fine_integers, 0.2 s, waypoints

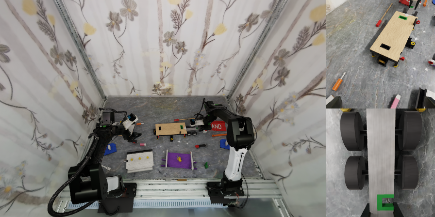R 385 -226 37, -2 26 -96, 100 7 0, 23. L 304 217 177, 41 -70 -58, -86 -51 0, 94. Camera -127 63 893, 64 -2 -77, -1 -100 1
38501,-22603,3689,-20009,-21439,-2666,2340,30405,21679,17687,21281,-12072,10949,9440

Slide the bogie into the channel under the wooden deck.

38431,-21277,3685,-19986,-21471,-2657,952,30426,21691,17657,21373,-12090,10912,9440
